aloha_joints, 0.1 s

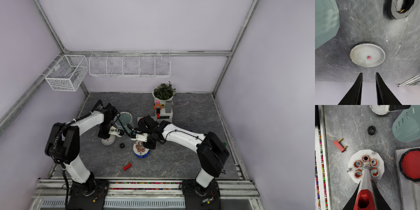R joints 49 95 67 -42 -15 -33, 214 7 109, 5 44 -90, 100 -9 1, 19. L joints -14 100 66 -60 -15 75, 291 278 65, 0 27 -96, -100 0 0, 26. Camera -132 -64 886, 64 0 -77, 0 -100 0
[-0.243, 1.752, 1.157, -1.039, -0.269, 1.311, 0.29, 0.863, 1.658, 1.174, -0.730, -0.259, -0.585, 0.21]

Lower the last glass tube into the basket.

[-0.243, 1.752, 1.157, -1.039, -0.269, 1.311, 0.28, 0.858, 1.689, 1.172, -0.720, -0.272, -0.596, 0.00]
